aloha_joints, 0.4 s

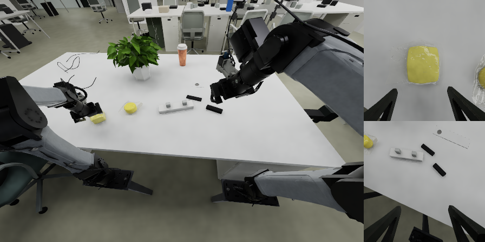R joints 27 78 90 -73 1 2, 280 -174 283, 44 19 -88, 41 -91 0, 91. L joints 35 95 58 -28 -1 -2, 310 530 77, 34 26 -90, 60 -80 0, 92. Camera -69 -55 577, 60 8 -80, 9 -100 -3
[0.614, 1.656, 1.018, -0.484, -0.016, -0.027, 1.00, 0.463, 1.364, 1.566, -1.271, 0.024, 0.032, 0.99]

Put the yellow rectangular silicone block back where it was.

[0.605, 1.553, 1.046, -0.557, -0.025, -0.039, 1.00, 0.463, 1.364, 1.566, -1.271, 0.024, 0.032, 1.00]
